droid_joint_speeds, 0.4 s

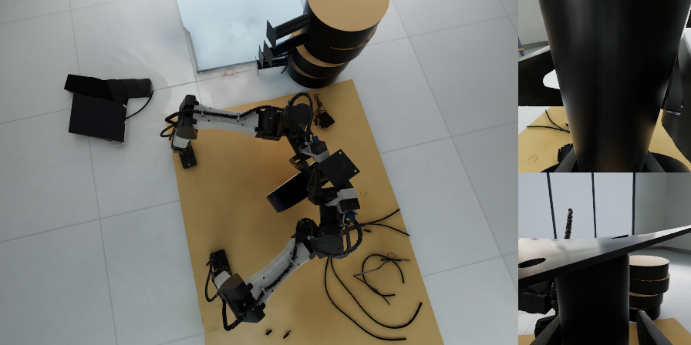R joints 16 114 96 47 -59 27, 464 -31 417, 21 95 25, 98 -21 -3, 56. L joints -24 119 110 4 58 4, 460 -46 353, 15 -99 -5, -99 -15 1, 40. Camera 266 -46 894, 5 13 -99, 94 -34 0

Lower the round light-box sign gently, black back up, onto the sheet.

[0.01, 0.01, 0.00, 0.01, -0.02, -0.01, 1.00, 0.00, 0.00, 0.01, -0.01, 0.00, 0.00, 1.00]
